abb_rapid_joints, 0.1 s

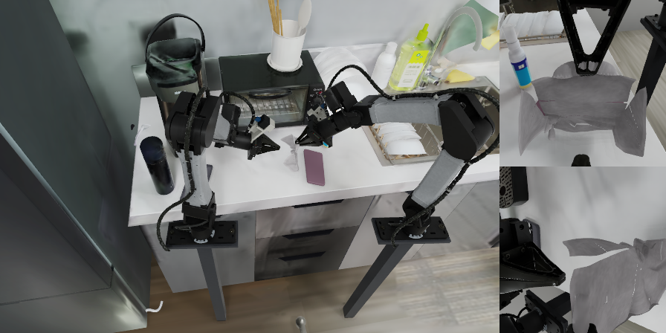R joints 41 89 57 -20 -26 56, 249 6 143, 13 70 -70, -5 -70 -71, 8. L joints -15 96 37 6 69 51, 257 78 112, -4 -96 -28, -100 4 -1, 0. Camera -481 180 902, 64 -1 -77, -2 -100 0
T_ROB_R: MoveAbsJ [41.4,89.3,57.4,-19.7,-26.1,56.2], vmax, fine, tool0;
T_ROB_R: g_MoveTo 8.5;
T_ROB_L: MoveAbsJ [-15.2,96.2,37.5,6.2,69.2,51.4], vmax, fine, tool0;
T_ROB_L: g_MoveTo 0.0;

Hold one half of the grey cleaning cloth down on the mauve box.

T_ROB_R: g_MoveTo 4.0;
T_ROB_L: MoveAbsJ [-15.0,96.6,36.5,6.8,70.6,50.9], vmax, fine, tool0;
